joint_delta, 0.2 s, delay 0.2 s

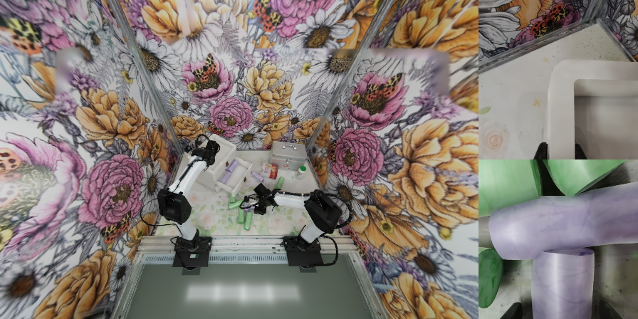R joints 44 94 45 -25 -11 -31, 204 -64 17, 7 33 -94, 97 -24 -1, 60. L joints -17 98 97 -69 -44 -71, 388 308 261, 44 59 -68, 85 -51 11, 17. Camera -128 55 901, 65 -1 -76, -1 -100 1

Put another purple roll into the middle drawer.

R500510498511501504451 L500500500500500500486
